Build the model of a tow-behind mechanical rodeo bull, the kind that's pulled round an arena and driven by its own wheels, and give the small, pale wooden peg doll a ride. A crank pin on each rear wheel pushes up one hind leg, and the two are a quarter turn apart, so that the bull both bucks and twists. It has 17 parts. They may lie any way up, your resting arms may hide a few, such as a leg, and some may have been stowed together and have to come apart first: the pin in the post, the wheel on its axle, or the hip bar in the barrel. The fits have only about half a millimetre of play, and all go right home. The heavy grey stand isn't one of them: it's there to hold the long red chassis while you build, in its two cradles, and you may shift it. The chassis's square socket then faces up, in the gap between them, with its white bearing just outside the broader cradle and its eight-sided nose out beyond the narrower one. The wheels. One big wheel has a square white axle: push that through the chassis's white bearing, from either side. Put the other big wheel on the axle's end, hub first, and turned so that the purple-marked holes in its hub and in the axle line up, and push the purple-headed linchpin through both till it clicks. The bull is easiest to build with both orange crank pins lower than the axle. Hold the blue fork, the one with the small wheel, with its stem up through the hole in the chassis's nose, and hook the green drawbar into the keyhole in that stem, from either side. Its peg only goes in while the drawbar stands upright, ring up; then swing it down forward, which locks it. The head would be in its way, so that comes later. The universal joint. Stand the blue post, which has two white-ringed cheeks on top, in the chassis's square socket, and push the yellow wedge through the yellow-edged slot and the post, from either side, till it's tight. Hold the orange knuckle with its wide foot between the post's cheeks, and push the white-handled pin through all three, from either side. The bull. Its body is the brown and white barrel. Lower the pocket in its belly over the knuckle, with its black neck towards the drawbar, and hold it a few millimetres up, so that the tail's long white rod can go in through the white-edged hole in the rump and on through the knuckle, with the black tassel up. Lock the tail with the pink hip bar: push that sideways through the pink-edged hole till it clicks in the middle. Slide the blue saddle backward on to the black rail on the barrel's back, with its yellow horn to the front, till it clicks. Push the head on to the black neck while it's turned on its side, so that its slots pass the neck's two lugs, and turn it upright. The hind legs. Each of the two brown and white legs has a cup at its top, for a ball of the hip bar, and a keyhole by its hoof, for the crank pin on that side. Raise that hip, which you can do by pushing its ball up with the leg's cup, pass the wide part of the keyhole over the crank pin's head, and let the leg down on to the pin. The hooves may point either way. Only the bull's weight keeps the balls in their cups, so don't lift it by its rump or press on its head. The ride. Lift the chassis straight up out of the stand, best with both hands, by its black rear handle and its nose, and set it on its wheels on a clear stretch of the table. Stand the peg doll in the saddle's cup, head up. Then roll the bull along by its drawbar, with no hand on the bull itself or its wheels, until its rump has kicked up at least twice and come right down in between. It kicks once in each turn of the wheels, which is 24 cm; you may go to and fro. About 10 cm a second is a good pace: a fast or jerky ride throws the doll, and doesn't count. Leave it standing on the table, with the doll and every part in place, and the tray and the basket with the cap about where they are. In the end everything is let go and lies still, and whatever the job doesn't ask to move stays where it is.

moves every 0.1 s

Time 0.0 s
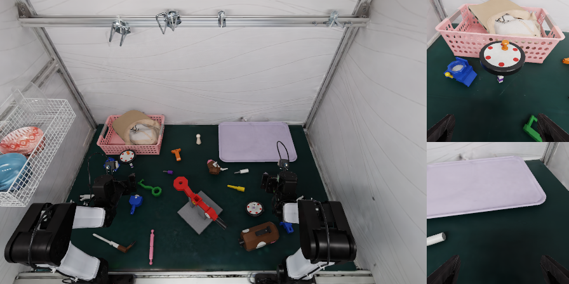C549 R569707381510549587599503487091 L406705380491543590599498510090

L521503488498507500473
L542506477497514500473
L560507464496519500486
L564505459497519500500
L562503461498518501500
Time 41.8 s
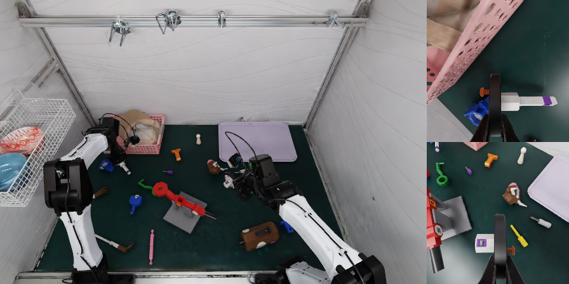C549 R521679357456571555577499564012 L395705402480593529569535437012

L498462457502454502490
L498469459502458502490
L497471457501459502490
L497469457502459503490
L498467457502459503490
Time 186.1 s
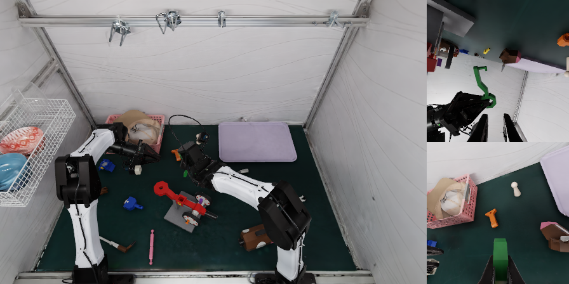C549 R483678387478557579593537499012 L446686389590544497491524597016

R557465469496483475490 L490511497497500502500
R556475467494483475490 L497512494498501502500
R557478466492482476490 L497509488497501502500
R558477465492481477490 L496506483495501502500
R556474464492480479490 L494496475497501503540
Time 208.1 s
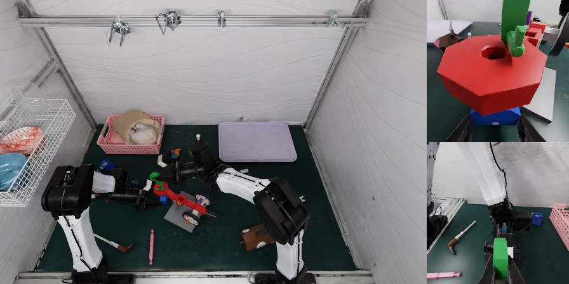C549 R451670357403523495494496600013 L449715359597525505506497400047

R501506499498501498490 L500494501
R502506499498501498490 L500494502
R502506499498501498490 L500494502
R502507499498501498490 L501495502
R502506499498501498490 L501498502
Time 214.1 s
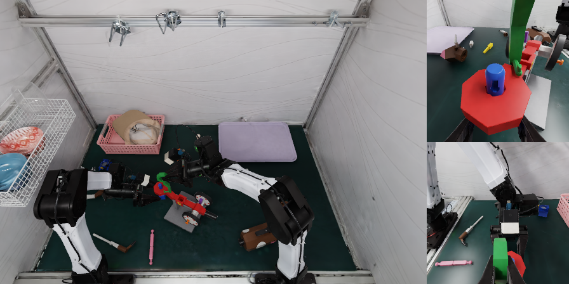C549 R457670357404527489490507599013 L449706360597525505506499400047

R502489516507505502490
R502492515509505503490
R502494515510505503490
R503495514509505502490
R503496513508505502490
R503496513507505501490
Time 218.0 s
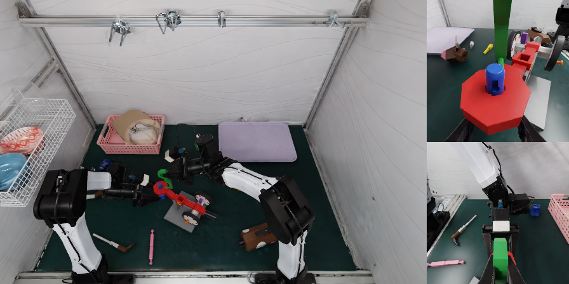C549 R458670360404528495495502600013 L449705360597524506506498400047

R493492502504499503490
R494493501503499502490
R495495500
R495495499
R495495499
R495495499
R495495499
R495495499
R495495499
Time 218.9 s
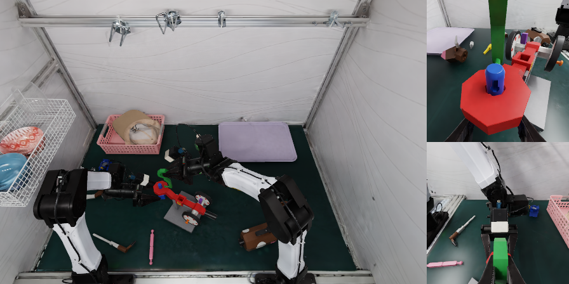C549 R457670360404527495495501600013 L449705360597524506506498400047

R495495499
R496495499
R497495499
R498495499
R498495498
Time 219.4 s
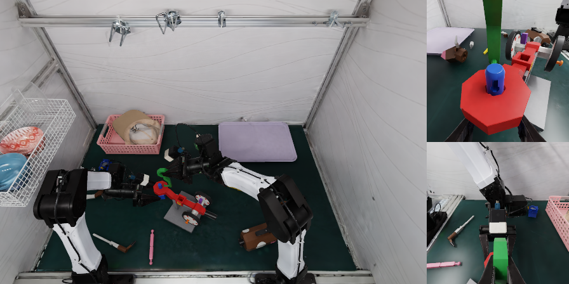C549 R457670361404527496495500600013 L449705360597524506506498400047

R499495498
R499495498
R499496498
R499496498
R500496498
R500496498
R500496498
R500496498
R500496498
R499495497499499501490
R498495497499500500490
R497494496
R496493495
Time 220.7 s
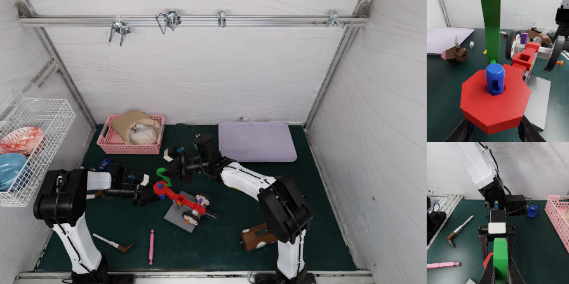C549 R457670361404528497496499600013 L449705360597524506506498400047

R497493494500499501490
R498493494
R498493494
R498493494
R499493494
R499493495
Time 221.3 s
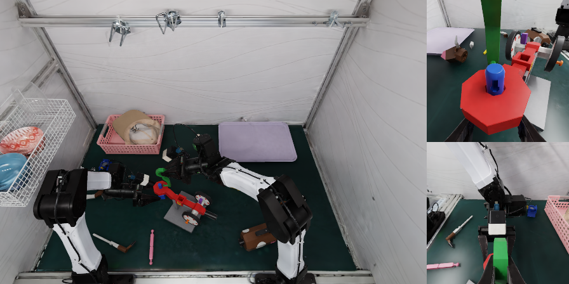C549 R456670361404528497497499600013 L449705360597524506506498400047

R500494496
R500494496
R500494496
R500494497
R501494498
R501495499
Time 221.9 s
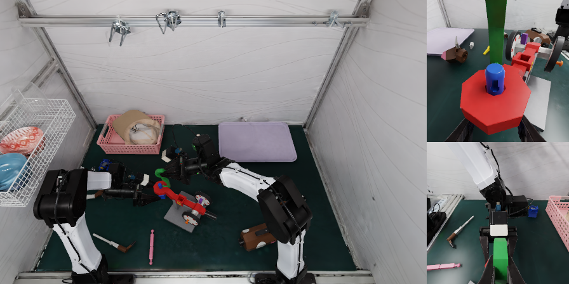C549 R455670360404528497496500600013 L449705360597524506506499400047

R501495499
R501495499
R501495499
R501495500
R501496500
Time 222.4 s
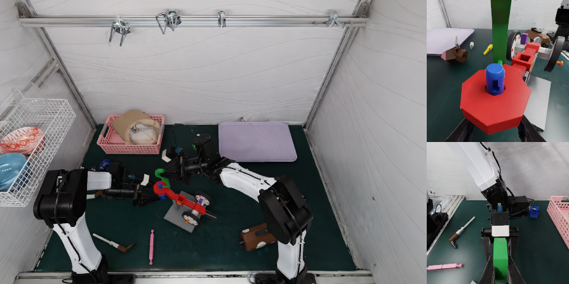C549 R456669360404528496496501600013 L449705360597524506506499400047

R501498501
R500499502
hold
hold
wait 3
R500501501501499501490
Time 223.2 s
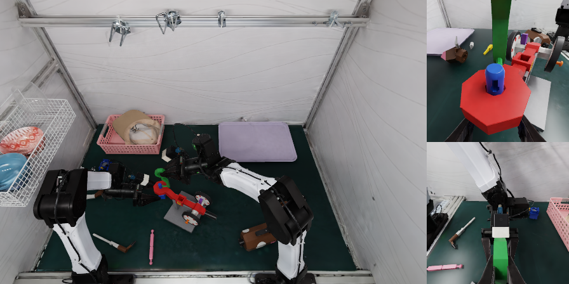C549 R456668360404527496495500600013 L449705360597524506506499400047

R501501503
R502502504500500500490
R501503503
R501503504
R501503504
R501502504
R501502504
R501502504
R501503504
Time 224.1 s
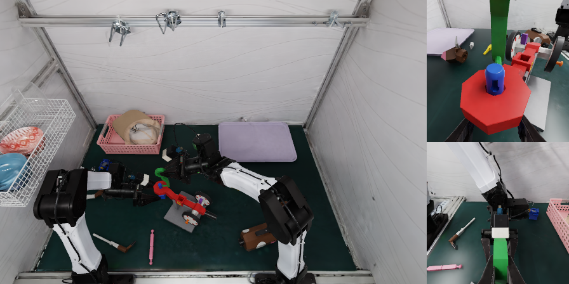C549 R456668360404527495495499600013 L449705360597524506506499400047

R500503503
R499503502
R499503501
R499503501
R499503501
R499502501
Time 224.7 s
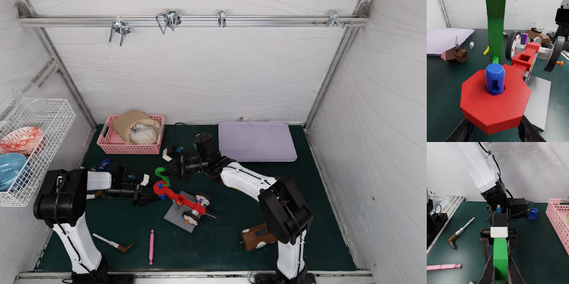C549 R456668361404527495495499600013 L449705360597524506506499400047

hold
hold
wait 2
R497500499
R494500498
R495500498
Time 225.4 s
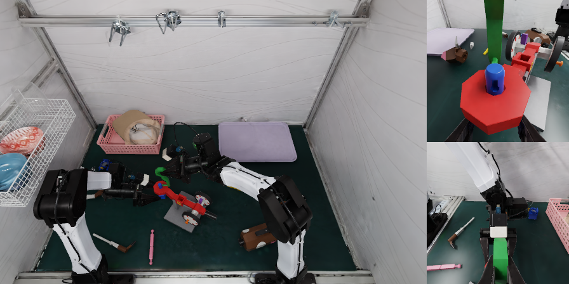C549 R456668361404527495495499600013 L449705360597524506506499400047

R496501497
R497501498
R497501498
R496501498
R495501498
R495501498
R496501499
R497500500
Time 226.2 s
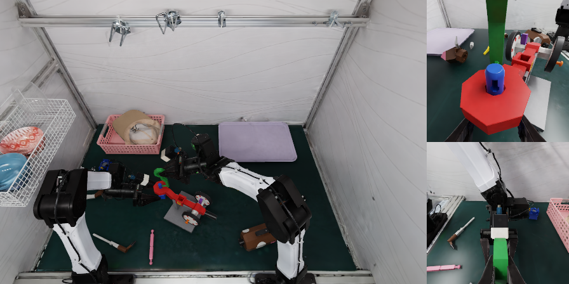C549 R455669360404527495495499600013 L449705360597524506506499400047

hold
hold
hold
hold
hold
hold
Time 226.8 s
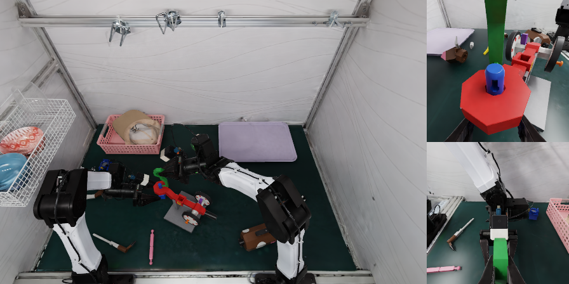C549 R454669360404527496496499600013 L449705360597524506506499400047

hold
R498500499498498500490
R497501498497497501490
R493500500498498501490 L502501501
R490500501499500500490 L503500502501501500490
R489500501 L503501500
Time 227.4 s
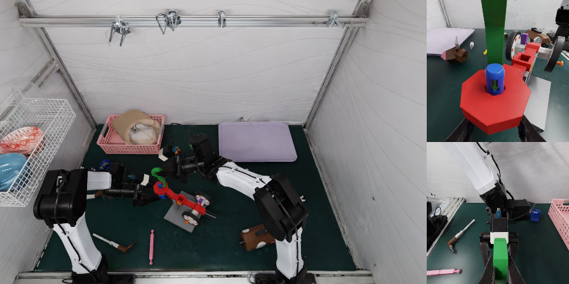C549 R452669361404526494494501600013 L449705360597524506506498400047

R490500500 L502500500
R495500500 L502500500
R498500499500499500490 L502500500
R498500499 L502500500
R498500498 L502501500
R498500499 L502500500
R498500499 L502500500
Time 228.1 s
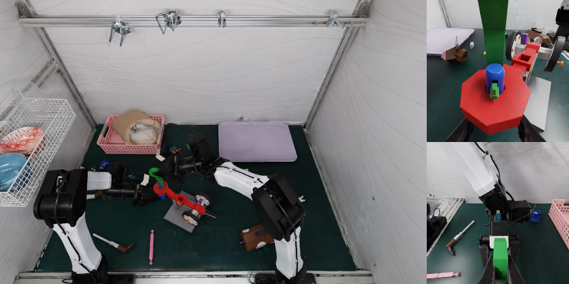C549 R450669361404527495495501600013 L449705360597524506506498400047

R498500498 L501500499
R498500498
R498500498
R499500498
R499500498
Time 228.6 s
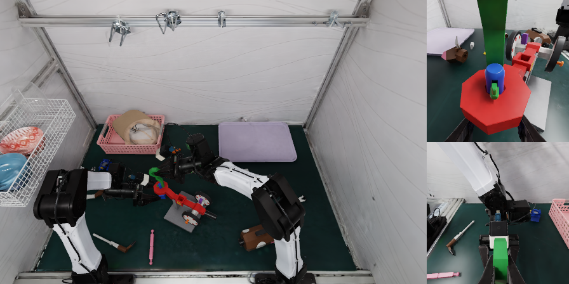C549 R450669361404527495495502600013 L449705360597524506506499400047

R499500498
R499500498
R499500498
R499500498
R502496502495499504490
R505492505490498508490
R505498508481499505490
R505503509476499501490
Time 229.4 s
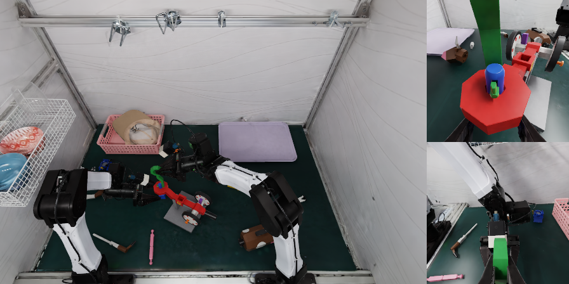C549 R451669362403523492493508599013 L449705360597524506506499400047

R503504510475499498490
R502504511473499498490
R503504511473499498490
R503504511473499498490
R504505511473499498490 L502499499
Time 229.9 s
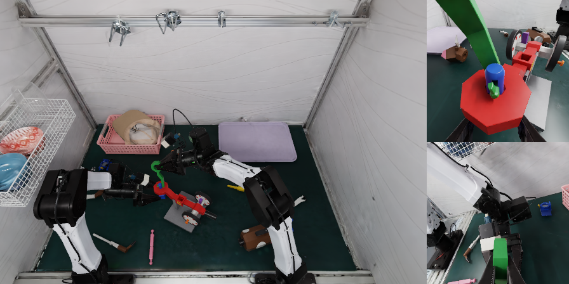C549 R450671369403519485492536593013 L449706360597524506506498400047

R505505511473499497490
R505505511473499498490
R505505511474499498490
R505505511474499498490
R504506510474498498490
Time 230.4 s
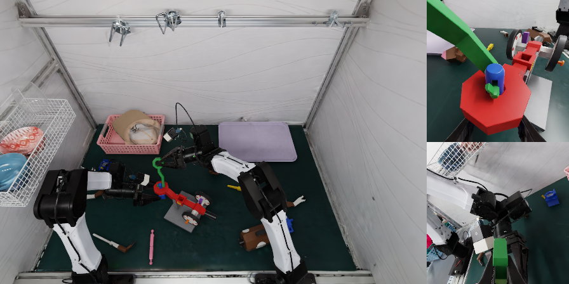C549 R450674374403515480492559580012 L449706360597524506506499400047

R504506510474499498490
R504506510474499498490
R504506510474499498490
R504506509474499498490
R503507509474499498490
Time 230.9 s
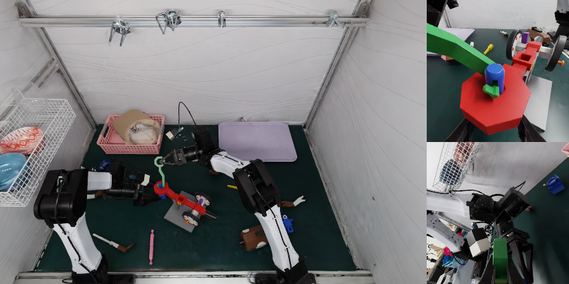C549 R450678379403509475492579561012 L450705360597524506506499400047

R503506508475499498490
R503506507475498498490
R503505506476498499490
R504504505476498499490
R504503504477498499490
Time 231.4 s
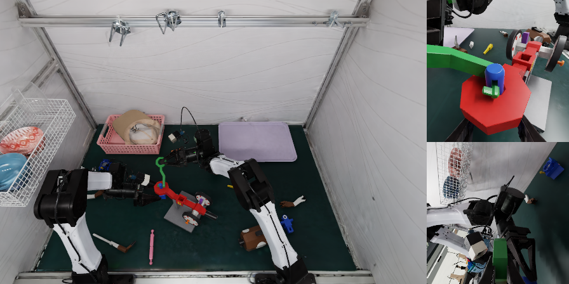C549 R450684382404503473493593535012 L450706360597524505506499400047

R504504503477498499490
R504503502477497500490
R504503501478498500490
R504502501478498500490
R504502501482498500490
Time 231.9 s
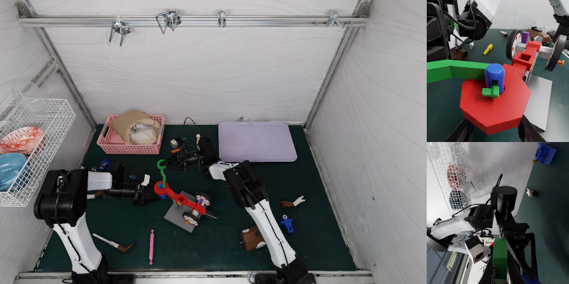C549 R450690384404497473493599511012 L450706360597524506506500400047

R504502501485499499490
R504500501491499499490
R504500501496499499490
R504499501
R504499501
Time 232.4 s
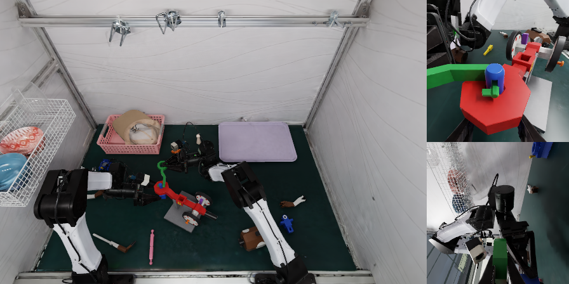C549 R450692384404494472493600500012 L450705360597523505506500400047

R504499501
R504499501
R504499501
R504498500
R503499500
R502499499
R502499498
R502499498
R502499498
R502499499
R502499498
R502499498
R502499498
R501499498
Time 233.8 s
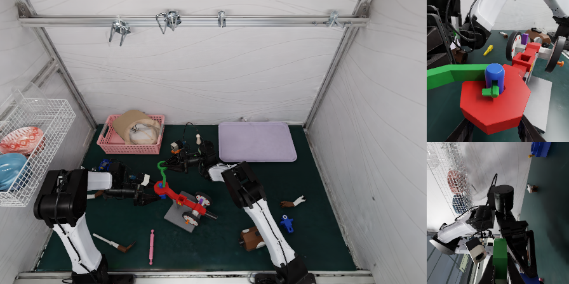C549 R450692384404494472494600499012 L450705360597523506506500400047

R501498498
R501498498
R500498498
R500498499501500500515 L499501500499500500516
R500498499501500500515 L499501500499500500516
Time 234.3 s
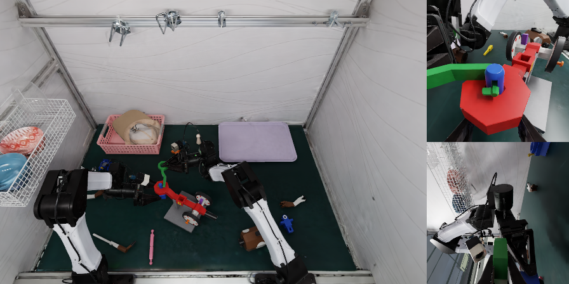C549 R450692383404494472494600498014 L450705360597523505506500400048

R500498499501500500513 L499501500500500500514
R496492508501505502500 L499502501
R495491511501507502500 L498503502
R495491512501507502500 L498503502
R507490519501507503500 L495500498
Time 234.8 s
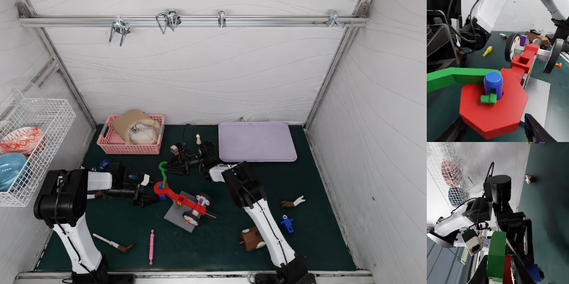C549 R451693381406496466496600499026 L450705359597522505505499400062

R520490524500505504500 L491497495500501500500
R523491527499505503500 L490498497
R522495527498505502500 L489499500500500501500
R525497518500510501500 L491503498
R528493510503516502500 L492505496497500501500
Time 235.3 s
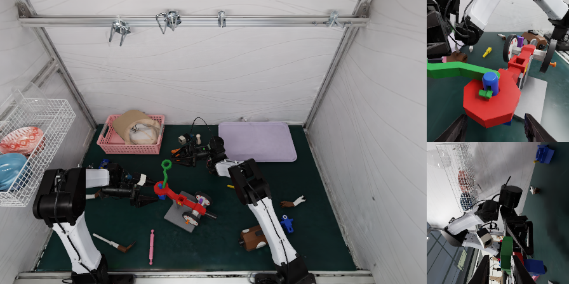C549 R460688388404493473492600501027 L448703359597522504504501400062

R540483495510528499517 L491504497497500501500
R550467488519539498517 L489504496497500501500
R558466481523542494509 L485500491493500501500
R560476481524541490500 L482497487490501501500
R560502484517539484500 L476485480469499500475
